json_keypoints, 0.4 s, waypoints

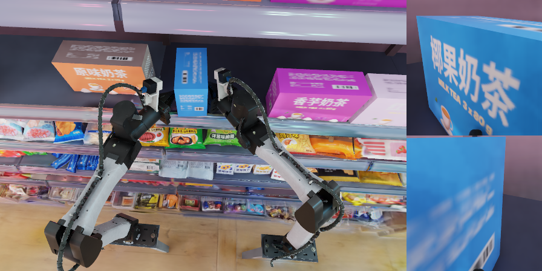R 444 43 316, 80 59 -4, 59 -80 -4, 0. L 381 153 334, 82 -57 1, -56 -82 5, 0. Camera -81 27 894, 49 3 -87, 8 -100 1
{"right": {"points": [347.7, -28.0, 320.8, 438.2, 51.3, 316.9, 450.1, 35.2, 316.0]}, "left": {"points": [281.6, 220.6, 332.2, 374.9, 144.6, 334.1, 386.2, 161.1, 333.1]}}

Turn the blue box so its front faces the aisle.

{"right": {"points": [345.6, -58.8, 322.9, 415.1, 39.4, 319.0, 430.4, 26.5, 318.1]}, "left": {"points": [250.4, 207.4, 326.0, 348.4, 137.5, 324.5, 358.6, 154.6, 323.8]}}
